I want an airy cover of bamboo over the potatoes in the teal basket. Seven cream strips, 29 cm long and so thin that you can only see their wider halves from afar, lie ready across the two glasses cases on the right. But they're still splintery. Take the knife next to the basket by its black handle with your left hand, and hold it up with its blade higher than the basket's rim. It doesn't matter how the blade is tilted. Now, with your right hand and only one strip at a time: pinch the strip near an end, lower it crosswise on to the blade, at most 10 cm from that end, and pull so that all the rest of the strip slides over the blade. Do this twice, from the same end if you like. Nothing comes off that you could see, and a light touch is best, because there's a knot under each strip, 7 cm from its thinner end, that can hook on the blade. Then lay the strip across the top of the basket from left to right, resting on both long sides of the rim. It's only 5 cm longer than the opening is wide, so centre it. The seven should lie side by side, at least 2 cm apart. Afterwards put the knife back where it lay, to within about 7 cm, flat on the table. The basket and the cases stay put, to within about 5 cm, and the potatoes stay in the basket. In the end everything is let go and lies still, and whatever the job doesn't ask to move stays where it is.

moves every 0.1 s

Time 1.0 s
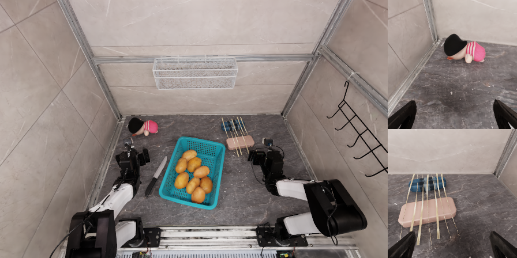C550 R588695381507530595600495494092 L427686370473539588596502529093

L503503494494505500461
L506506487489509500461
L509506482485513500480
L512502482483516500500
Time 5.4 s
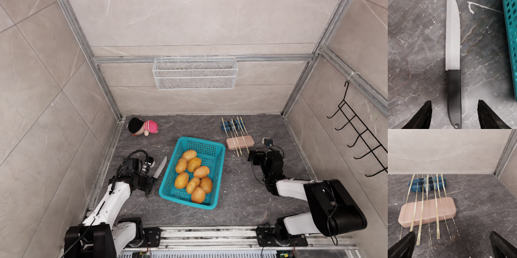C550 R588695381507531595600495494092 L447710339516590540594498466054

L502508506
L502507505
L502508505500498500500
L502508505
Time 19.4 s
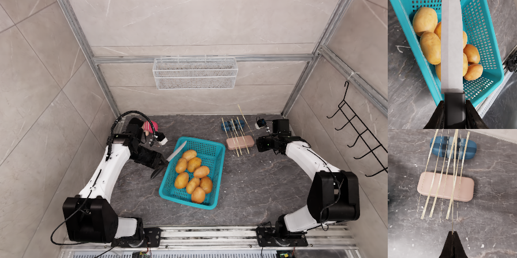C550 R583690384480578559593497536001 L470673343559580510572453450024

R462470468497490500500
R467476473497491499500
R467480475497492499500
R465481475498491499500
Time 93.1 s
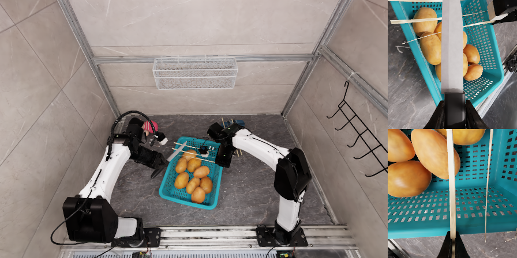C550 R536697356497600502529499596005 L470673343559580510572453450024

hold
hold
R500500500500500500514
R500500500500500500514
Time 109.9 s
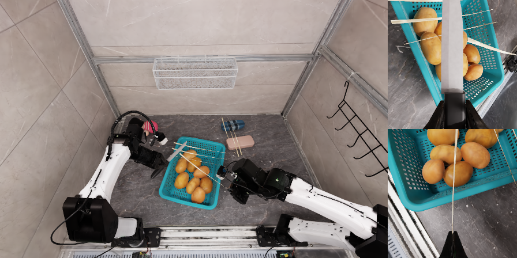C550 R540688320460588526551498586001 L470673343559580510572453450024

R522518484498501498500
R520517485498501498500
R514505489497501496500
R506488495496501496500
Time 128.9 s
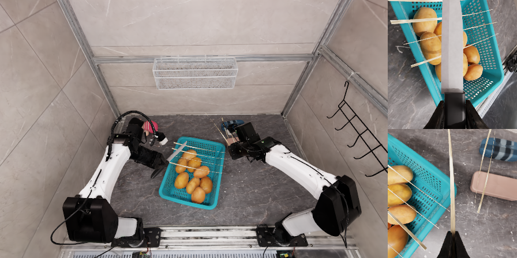C550 R548684369478582553591497542004 L470673343559580510572453450024

R475478479501490501497
R467476474501487501497
R476477481502491501497
R478478481502492501497
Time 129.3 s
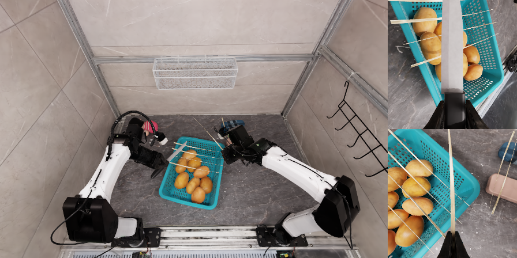C550 R538682362473583549585497553004 L470673343559580510572453450024

R476478480501491501497
R469476475501489501497
R478479483501492501497
R479483483500493501497
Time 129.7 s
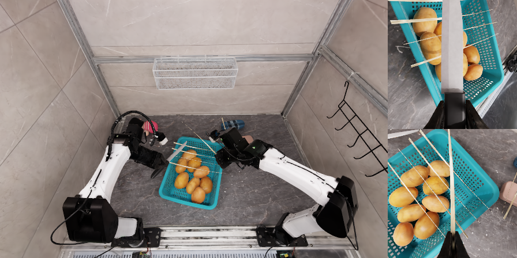C550 R529677356466582546578497562004 L470673343559580510572453450024

R477486481499492500497
R468485475499490500497
R477487482499492500497
R478488485499492500497
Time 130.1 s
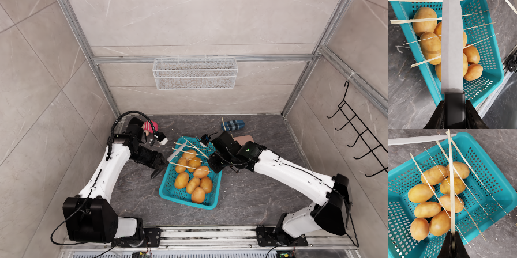C550 R520675349462583542571498570004 L470673343559580510572453450024

R476488486499492499497
R471487484499490499497
R477488486499492500497
R483491496499495500497
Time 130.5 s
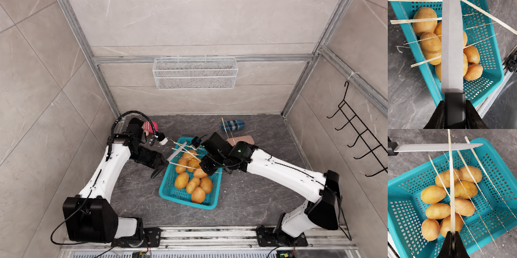C550 R511674345459583538565498576004 L470673343559580510572453450024

R486493503
R484493505
R486494504
R488493502
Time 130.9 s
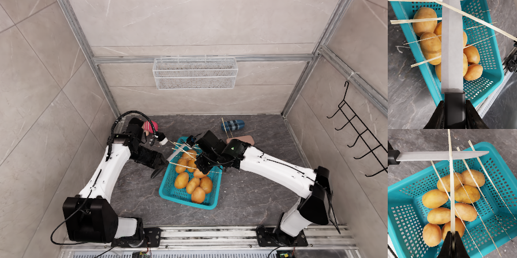C550 R507675347460584537565497576004 L470673343559580510572453450024

R490491502
R491491502
R491492502
R492493502
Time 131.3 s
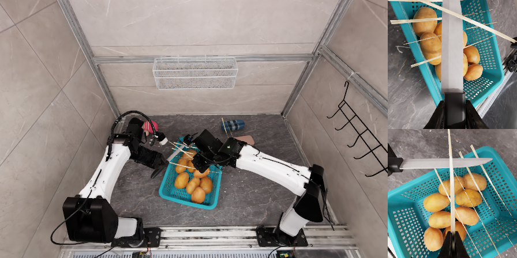C550 R504674348459584537564498577004 L470673343559580510572453450024

R493493502
R496492501
R498492500
R500492499
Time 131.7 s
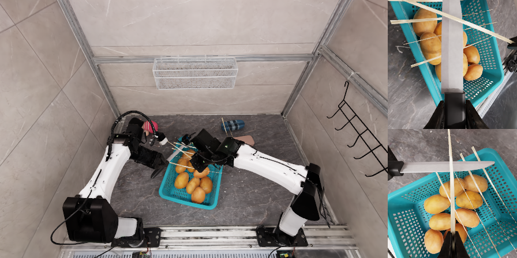C550 R502675349459584537564498577004 L470673343559580510572453450024

R500492499
R500492499
R500492499
R500493499
R500495499
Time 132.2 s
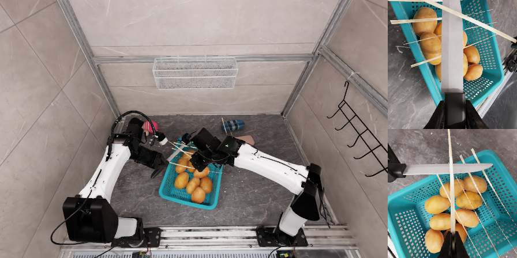C550 R502673349459583537564498577004 L470673343559580510572453450024

R500498499
hold
hold
hold
R496499503500500500507
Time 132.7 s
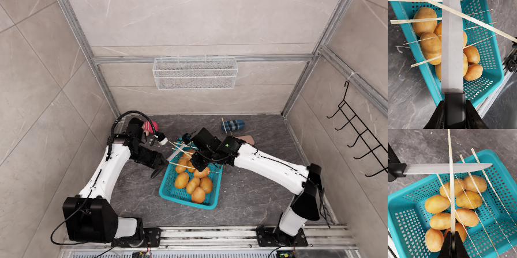C550 R502673348459584537564498577004 L470673343559580510572453450024

R492499506
R487501510
R486506511
R486508511
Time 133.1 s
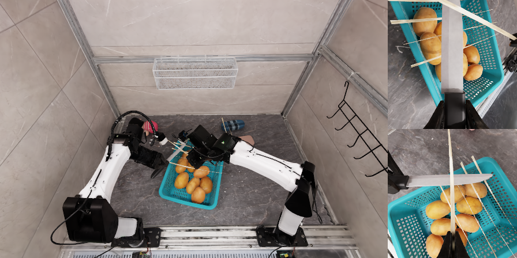C550 R498672351458583537564498577004 L470673343559580510572453450024

R487508511
R492510507
R498513503499500498500
R501516501498500497500
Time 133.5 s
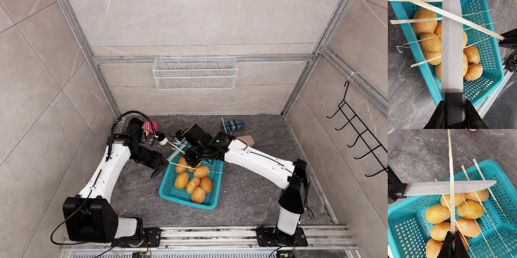C550 R495673353459583537564498577004 L470673343559580510572453450024

R502519500497500496500
R504522499497500496500
R505522498497500496500
R512520493497500496500
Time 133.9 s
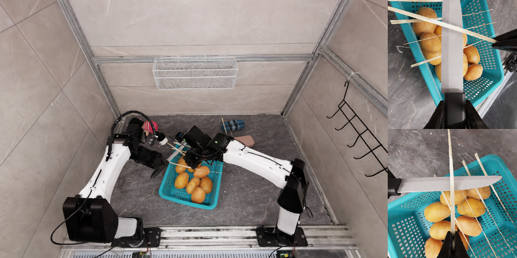C550 R496677352461585535564498577004 L470673343559580510572453450024

R517515490497500496500
R525511483498500497500
R536509476497500496500
R541509472497500496500
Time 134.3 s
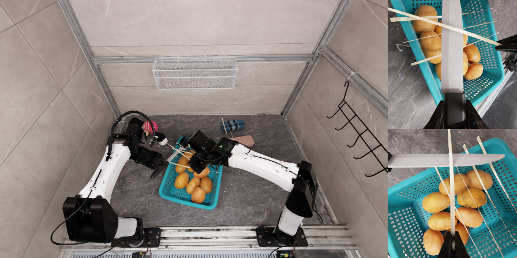C550 R503680347463587533564498577005 L470673343559580510573453450024

R541507471497500497500
R536507474498500497500
R536508474498500497500
R536510473498500497500
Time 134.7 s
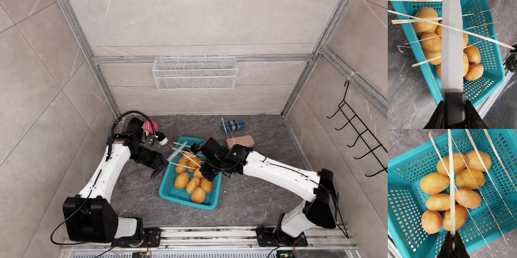C550 R514681340465588531564498577004 L470673343559580511573453450024

R537511473498500498500
R537513472
R537516472498500498500
R535517474498500497500
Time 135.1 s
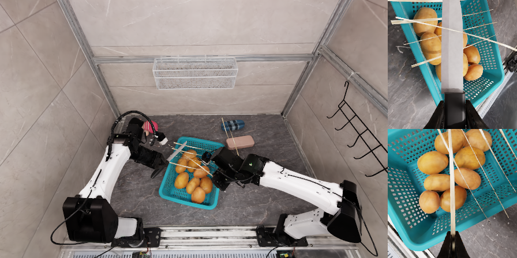C550 R526684331466589530564498577004 L470673343559580511572453450024

R534519474498500497500
R536521474
R534521475
R534520476
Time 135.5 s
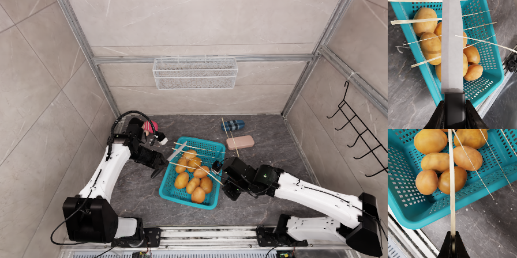C550 R536688324466589529563498577004 L470673343559580511572453450024

R534520475500500499500
R533517476
R531512478499501497500
R517496490499501497500
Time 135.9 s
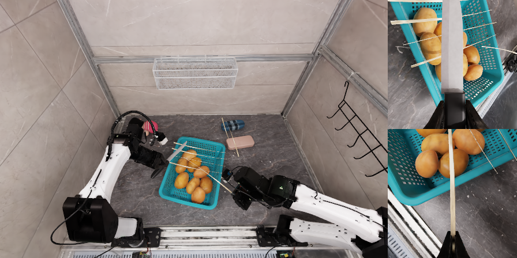C550 R544690317464589529563499578004 L470673343560580511572453450024

R507485499499501497500
R500475505
R496467508502501499500
R500479505
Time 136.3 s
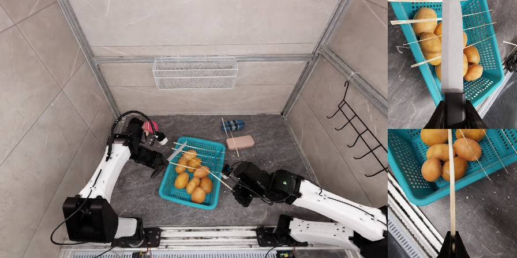C550 R542681318464588529563500578004 L470673343560580511572453450024

R505493502
R508504501500501496500
R507505501500501497500
R505503502
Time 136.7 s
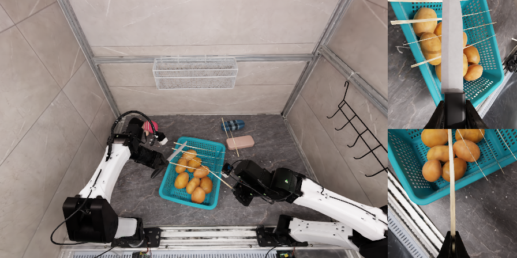C550 R542680318465589529563499578004 L470673343560580511572453450024

R504503502
R503502501
R503502501
R502502501
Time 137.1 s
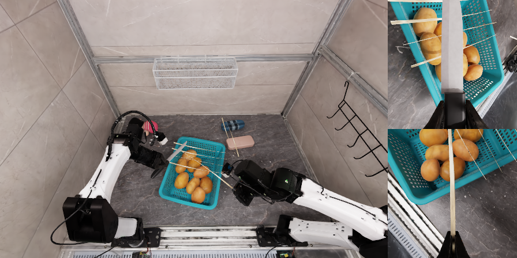C550 R543680318466589530563498577004 L470673343560580511572453450024

R502502500
R501502500
hold
hold
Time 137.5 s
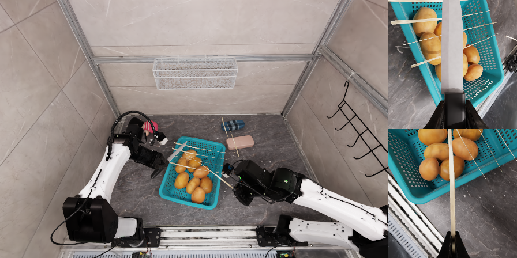C550 R543681318467589530563498577004 L470673343560580511572453450024

hold
hold
R488495508499500499500
R477491517
R466486525499500499500
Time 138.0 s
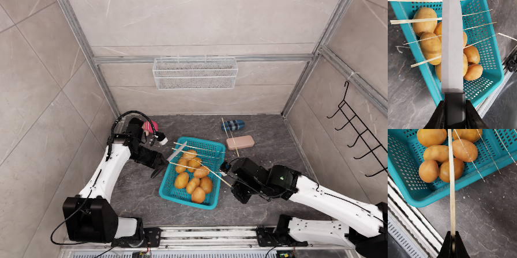C550 R540680321469591529563497577004 L470673343560580510572453450024

R470486521
R469486521500499502500
R466484522
R459485527500499502500
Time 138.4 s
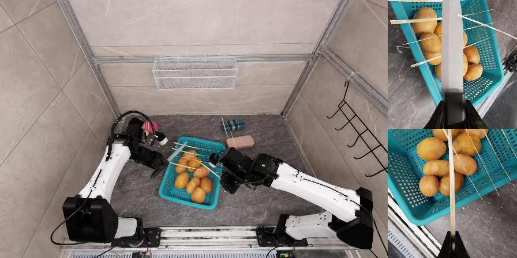C550 R531678328471591528564496577004 L470673343560580510572453450024

R467489521
R467491521
R466491522
R460492526
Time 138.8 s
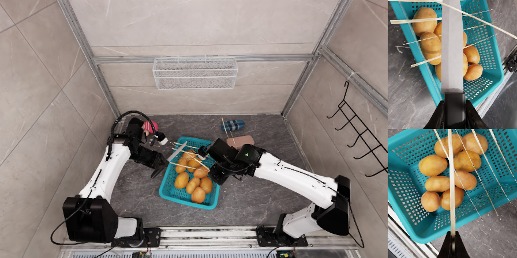C550 R521676335471591528564496577004 L470673343560580510572453450024

R468495520
R468496520
R466496522500499503500
R459496527500499504500
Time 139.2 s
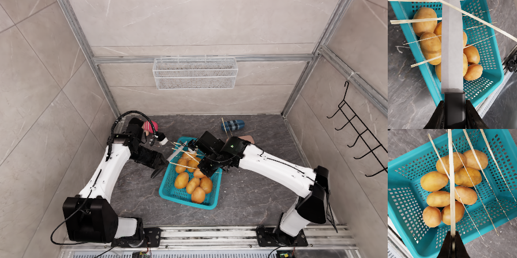C550 R511676342471591529564496577004 L470673343560580510572453450024

R468500520
R468500520500499503500
R466497521501499504500
R459496526502499505500
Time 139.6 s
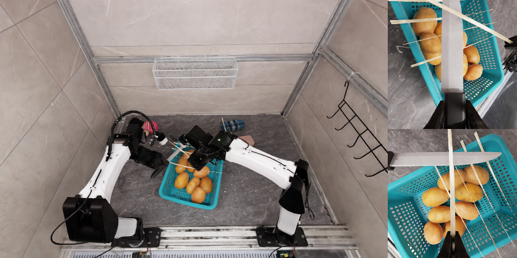C550 R501676349469590530564496577004 L470673343560580510572453450024

R468500521501500504500
R481506511499500501500
R492510503498500500500
R496510499497499499500
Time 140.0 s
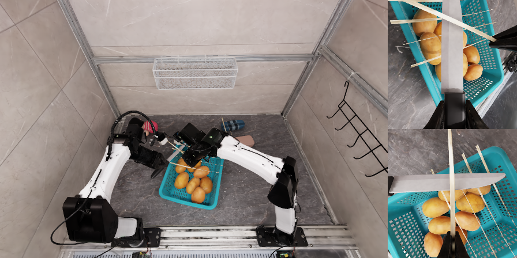C550 R496677353468590530564496577004 L470673343560580510572453450024

R498513497497499498500
R500516496496499498500
R502519495495500497500
R507516491495500497500
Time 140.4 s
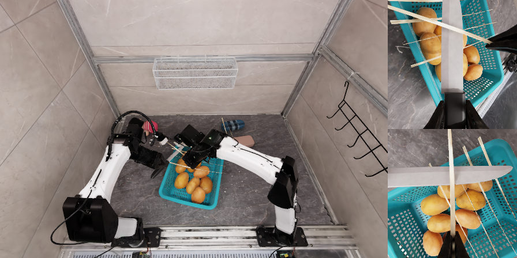C550 R497680352470591529563496577004 L470673343559580510572453450024

R511512488496500497500
R522512480495500496500
R531511474494500495500 L501499502
R536508470494500495500 L501499502
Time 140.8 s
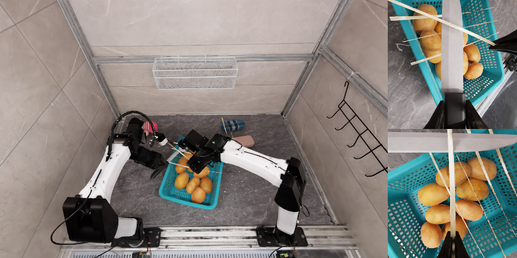C550 R505684347474593525563496578004 L470674342559580510573453450024

R536505469494500496500 L501499502
R531503473495500497500 L501499502
R531504472495500498500
R531505472496500498500
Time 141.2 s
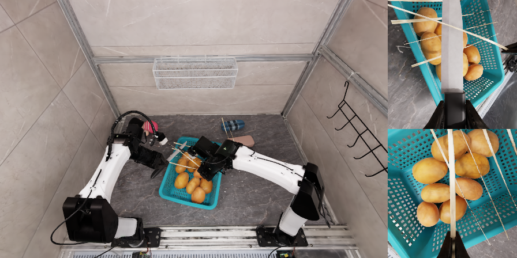C550 R516686339479595522563496578004 L470673343559580511572453450024

R531506472496500498500
R530507472496500498500
R530509471496500498500
R529511472495501498500
